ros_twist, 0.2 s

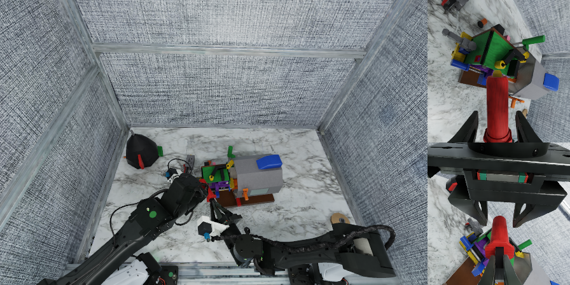R 182 75 225, 88 47 -2, 33 -58 75, 10. L 228 119 239, 63 -41 -66, 34 -62 71, 42. Camera -92 98 900, 63 -3 -78, -1 -100 3

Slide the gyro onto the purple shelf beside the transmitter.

right_twist: {linear: {x: 0.000, y: 0.000, z: 0.000}, angular: {x: 0.00, y: 0.00, z: 0.00}}
right_gripper: {position: 0.000}
left_twist: {linear: {x: -0.037, y: 0.019, z: 0.044}, angular: {x: -0.02, y: -0.03, z: -0.01}}
left_gripper: {position: 0.043}
